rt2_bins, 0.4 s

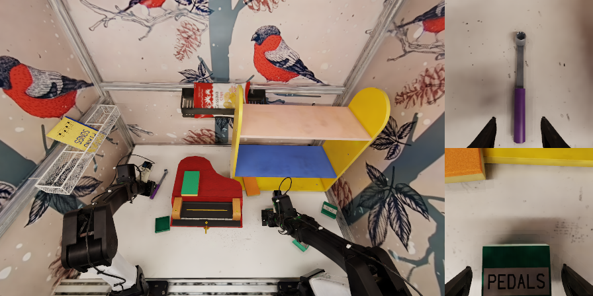R 282 -233 40, 50 2 -87, 4 -100 0, 94. L 411 356 76, 58 -14 -81, -23 -97 1, 45. Camera -50 21 875, 67 -1 -75, 0 -100 2

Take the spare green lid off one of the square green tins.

0 128 128 128 128 128 128 11 129 128 126 128 128 128 129
